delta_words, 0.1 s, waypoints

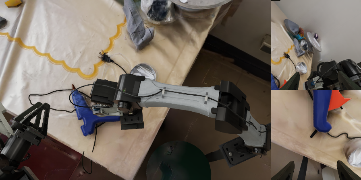R -10 952 211, 3 100 -1, -7 1 100, 78. L -241 761 184, 46 1 89, 51 -82 -26, 70. Camera 1055, 0 96 29, 100 0 0

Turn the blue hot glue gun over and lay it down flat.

R right 4 up 9 tipleft 1 L right 0 tipaway 0 open 1
